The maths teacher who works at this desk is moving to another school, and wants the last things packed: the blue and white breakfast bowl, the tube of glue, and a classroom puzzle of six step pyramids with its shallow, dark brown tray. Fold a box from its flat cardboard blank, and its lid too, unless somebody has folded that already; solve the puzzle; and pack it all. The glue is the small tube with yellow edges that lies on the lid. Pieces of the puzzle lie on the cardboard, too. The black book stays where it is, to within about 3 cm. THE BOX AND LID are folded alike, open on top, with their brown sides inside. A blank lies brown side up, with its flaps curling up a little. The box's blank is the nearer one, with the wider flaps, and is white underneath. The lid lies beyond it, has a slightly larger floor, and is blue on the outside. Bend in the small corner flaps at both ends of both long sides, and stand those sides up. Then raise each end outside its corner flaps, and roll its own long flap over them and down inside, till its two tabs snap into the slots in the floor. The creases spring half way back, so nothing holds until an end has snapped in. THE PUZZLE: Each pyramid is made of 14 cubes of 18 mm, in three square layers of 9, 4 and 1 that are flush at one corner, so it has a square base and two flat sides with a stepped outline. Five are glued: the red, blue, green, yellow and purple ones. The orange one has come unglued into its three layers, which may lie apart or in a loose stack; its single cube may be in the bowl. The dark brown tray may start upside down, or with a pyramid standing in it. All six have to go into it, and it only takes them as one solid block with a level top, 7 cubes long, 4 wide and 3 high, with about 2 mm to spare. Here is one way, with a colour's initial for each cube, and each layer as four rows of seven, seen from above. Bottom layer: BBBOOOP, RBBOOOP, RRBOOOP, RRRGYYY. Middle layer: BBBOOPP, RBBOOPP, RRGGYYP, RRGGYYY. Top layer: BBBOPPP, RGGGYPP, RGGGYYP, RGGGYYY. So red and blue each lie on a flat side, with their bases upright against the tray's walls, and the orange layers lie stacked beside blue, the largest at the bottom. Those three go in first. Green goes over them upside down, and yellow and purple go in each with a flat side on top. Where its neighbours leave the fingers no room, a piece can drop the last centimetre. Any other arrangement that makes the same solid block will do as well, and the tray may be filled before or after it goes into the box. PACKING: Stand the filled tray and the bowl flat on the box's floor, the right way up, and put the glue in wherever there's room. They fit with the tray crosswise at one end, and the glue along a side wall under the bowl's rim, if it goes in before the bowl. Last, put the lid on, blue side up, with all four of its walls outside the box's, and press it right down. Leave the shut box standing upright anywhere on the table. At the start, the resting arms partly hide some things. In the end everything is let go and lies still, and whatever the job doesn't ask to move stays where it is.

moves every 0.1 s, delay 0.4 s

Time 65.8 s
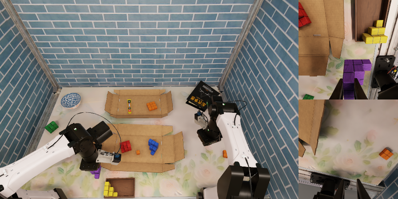C550 R563685340500600499593500537019 L448688313499600500498500400017

L508513504503495499500
L510499507503497496500
L508495508503498496500
L505495506502498497500
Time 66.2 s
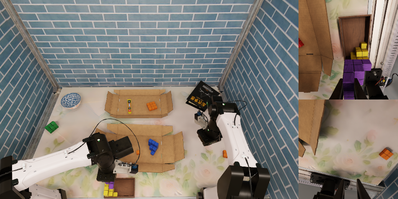C550 R563685340500600499593500537019 L459694306496600498501498400017

L505495505502499498500
L504495505
L504495505
L504495505
